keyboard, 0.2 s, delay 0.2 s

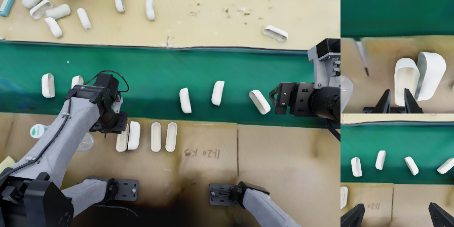R 295 399 156, 1 88 48, 100 0 -3, 92. L -193 638 118, 0 99 -12, 100 0 -3, 21. Camera 702, 0 96 27, 100 0 0

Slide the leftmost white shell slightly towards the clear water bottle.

L> f4
